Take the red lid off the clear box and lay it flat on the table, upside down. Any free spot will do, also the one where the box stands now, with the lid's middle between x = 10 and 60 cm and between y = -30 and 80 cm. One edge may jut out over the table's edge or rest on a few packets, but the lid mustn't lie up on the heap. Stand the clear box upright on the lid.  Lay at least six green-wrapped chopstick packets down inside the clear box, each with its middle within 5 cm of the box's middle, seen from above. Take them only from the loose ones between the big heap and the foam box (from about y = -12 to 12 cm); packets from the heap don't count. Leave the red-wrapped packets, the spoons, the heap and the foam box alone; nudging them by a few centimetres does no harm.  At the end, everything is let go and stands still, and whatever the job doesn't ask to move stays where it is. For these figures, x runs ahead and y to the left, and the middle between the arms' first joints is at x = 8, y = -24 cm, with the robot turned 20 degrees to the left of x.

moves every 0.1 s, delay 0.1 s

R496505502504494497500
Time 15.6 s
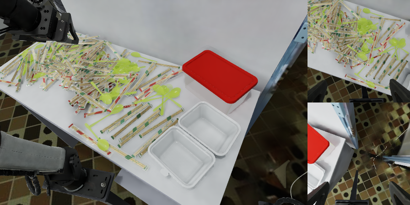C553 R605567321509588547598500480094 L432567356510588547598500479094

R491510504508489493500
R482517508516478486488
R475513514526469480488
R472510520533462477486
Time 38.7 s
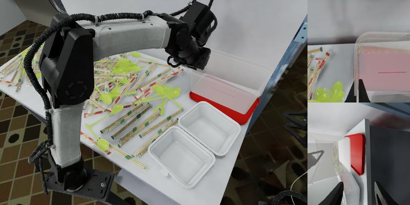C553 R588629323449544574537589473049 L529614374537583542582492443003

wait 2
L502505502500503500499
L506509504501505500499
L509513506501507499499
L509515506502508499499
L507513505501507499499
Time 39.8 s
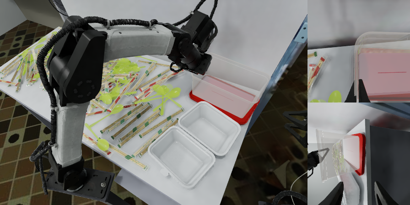C553 R588629323449544574537589473049 L532621375539582543580494440002

L502501500499504499499
L502501500499504499499
L501501500499504499499
L501501500499504499499
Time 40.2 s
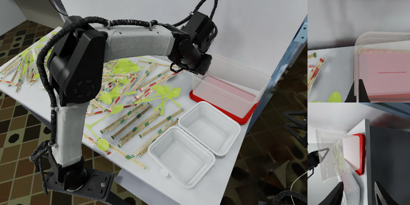C553 R588629323449544574537589472049 L532621375539581543579494439002

L501501499498503499499
L501501500498503499499
hold
hold
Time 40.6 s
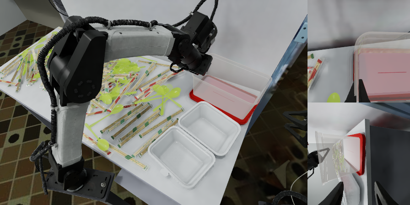C553 R588629323449544574537589472049 L533621375541581541578493437002

hold
hold
hold
hold
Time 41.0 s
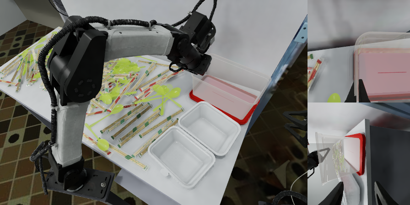C553 R588629323449544574537589472049 L533622375542582540577492436003

L500498500500499500527
L500499500500499500527
L500498500500499500518
hold
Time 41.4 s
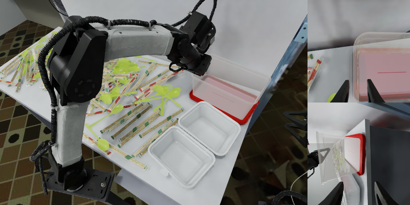C553 R588629323450544574537589473049 L533622375542582540577492436028

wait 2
L497493497
L494488495
L486473487
L478458479
L467448471
L458444467501500500500
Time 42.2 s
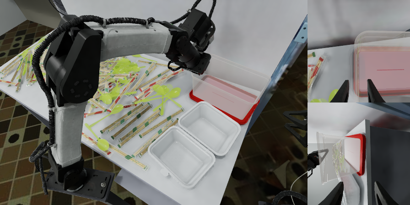C553 R588629323450544574537589473049 L531617374542582540577492437028

L443467466501502502508
L431493466500503505508
L421514468499504507511
L422517473501505505508
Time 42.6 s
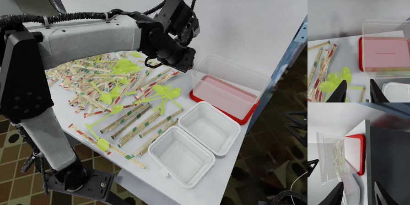C553 R588629323450544574537589473049 L518606365543580541577492436035

L428511474503507502511
L433505476506509500507
L436503476507510499515
L437506475506510499512
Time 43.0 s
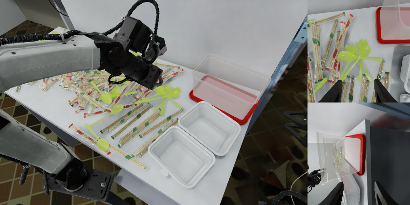C553 R588629323450544574537589473049 L488613357538584539576496436051

L444516474505510500506
L453524473504511500500
L469538473503511500500
L480546475503510500500
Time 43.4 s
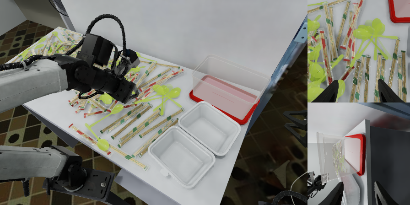C553 R588629323450544574537589473049 L468619350538583540575498433060

L491546479504508499500
L495542484505506498500
L499527492506504497500
L501517497506503496500
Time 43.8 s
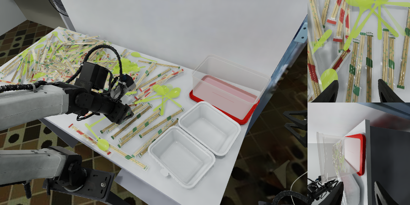C553 R588629323450544574537589473049 L463635342538585536571498430060

L502508500505503497500
L502505499504503498500
L501504496502503499500
L500505494
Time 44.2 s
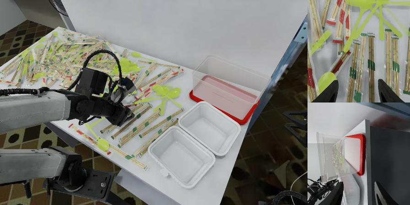C553 R588629323450544574537589473049 L464637344541582540571500429060

L499507492
L499507492
L499506493
L500502496
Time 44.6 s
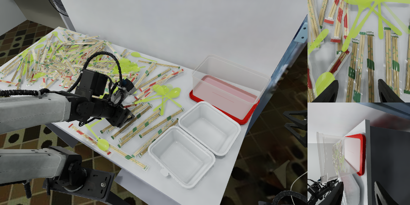C553 R588629323450544574537589473049 L464638343541582539570500428060

hold
hold
L500498501
L500498501
L500498501
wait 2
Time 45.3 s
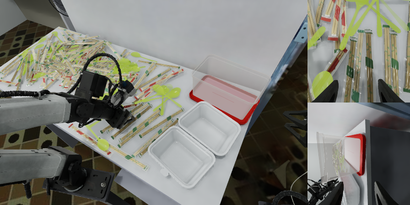C553 R588629323450544574537589473049 L464639342542582539569499427060

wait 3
L500503499
L501506498
L501512498
L502516498
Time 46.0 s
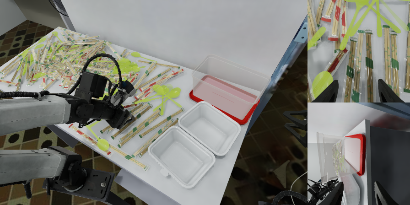C553 R588629323450544574537589473049 L463639342542582540569500427060

L502517499
L501517500
L502512501
L502509501
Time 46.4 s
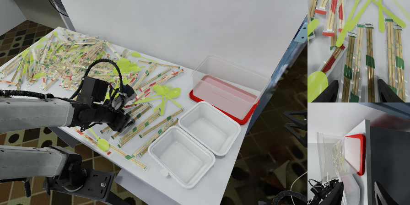C553 R588629323450544574537589473049 L463643341542582540569500427060

L500507499
L498507496
L493508495
L490507496
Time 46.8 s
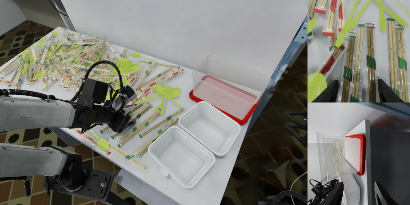C553 R588629323450544574537589473049 L463644342543581541569500427060

L488506497
L487506496
L490506494498501501486
L494506493497501502486
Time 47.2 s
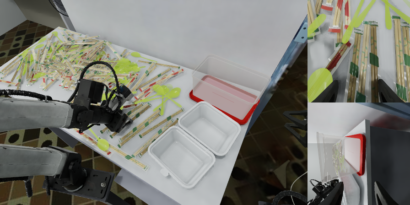C553 R588629323450544574537589473049 L461644343543580542570500428060

L497506492497501502492
L498506493497501502500
L498506493497501502500
L498506493497501502500
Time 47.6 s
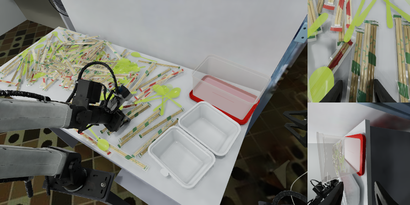C553 R588629323450544574537589473049 L460644343543580542570500428047

L498506493497500502479
L498506493496500501479
L497506494497500502489
L496506495497499502495
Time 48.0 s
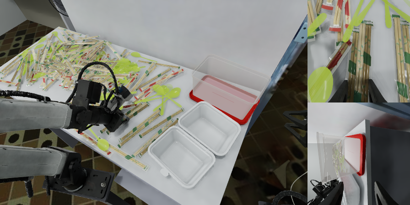C553 R588629323450544574537589473049 L460644342544580542569500428031

L497506494497500502495
L497506495497499502495
L497505495497499502505
L497505496497499502500
L497505496497499502500
L497505496
L497504496
L498504496
L498504496
L498504496
L497498496
L496492495
L495476495
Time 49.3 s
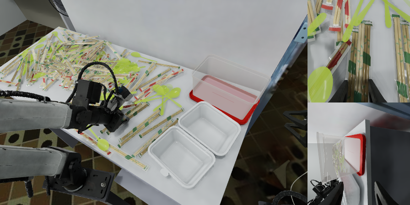C553 R588629323450544574537589473049 L460644342543580541569500428031

L496460498
L503440508
L510425519505500498500
L518420524506501497500
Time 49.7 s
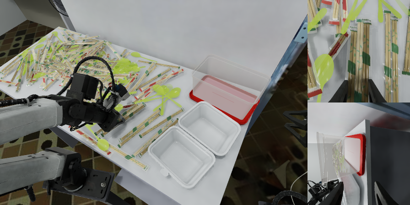C553 R588629323450544574537589473049 L458636338540584536569498428030

L524423522506502497500
L536432518506507498500
L546441516508511499500
L557451515509516500500
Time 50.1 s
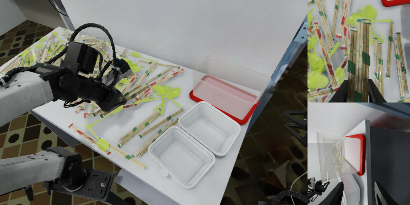C553 R588629323450544574537589473049 L465616343542584536564501423030

L564455516512519500500
L569455519515521499500
L572454521517523497500
L575459522519526497500
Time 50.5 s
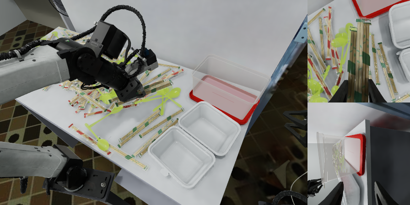C553 R588629323450544574537589473049 L483609343544585528545506411030

L578463523520530497500
L581470523521534497500
L583473524522537497500
L585474524522539496500
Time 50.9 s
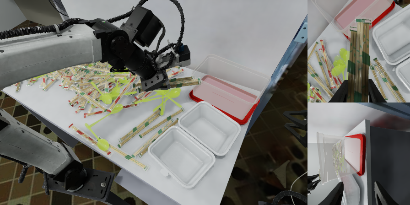C553 R588629323450544574537589473049 L504606346547586522515517403030

L588474522521541495500
L588475518520543495500
L587478513518544496500
L580481508516542496500
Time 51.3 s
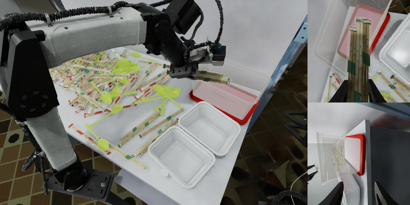C553 R588629323450544574537589473049 L527604354550585517477532408030

L573483504514539497500
L554486500510531496500
L540486497507524496500
L524488494503516495500
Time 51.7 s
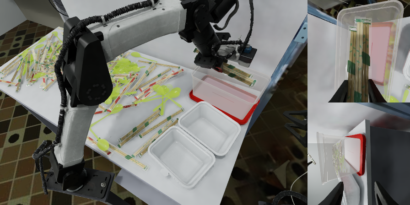C553 R588629323450544574537589473049 L545603357552585511449541424030

L519487495502510494500
L517488495501507493500
L518486497501506492500
L520485499501505491500
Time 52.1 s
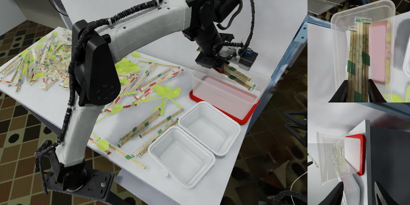C553 R588629323450544574537589473049 L546604356549587507440540430030

L521485499501504490500
L518488499500503491500
L514492500501502493500
L511493503501501494500
